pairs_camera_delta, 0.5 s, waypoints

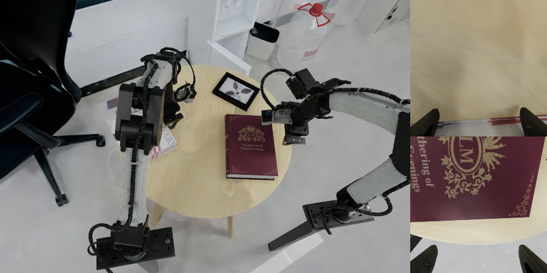R 263 -22 961, -24 38 89, 2 -92 40, 94. L -139 -71 1015, -7 52 85, 51 75 -42, 94. Camera 879, 8 -48 -87

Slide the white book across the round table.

R: position x=+0 y=+0 z=+0 | L: position x=-36 y=-4 z=-14 rotation rx=+2.6 ry=-4.1 rz=-6.9
